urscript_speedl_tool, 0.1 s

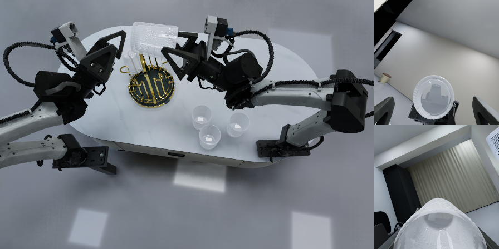R -50 411 356, -81 -54 24, 3 37 93, 76. L -171 409 357, 73 -59 34, 1 -49 -87, 93. Camera 854, -1 94 35, 100 2 0

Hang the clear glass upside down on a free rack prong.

speedl(in_tool([0.000, -0.004, -0.003, 0.00, 0.00, 0.00]), a=5) # right
rq_move(67) # right
speedl(in_tool([-0.031, -0.006, 0.032, 0.01, 0.12, 0.01]), a=5) # left
rq_move(0) # left
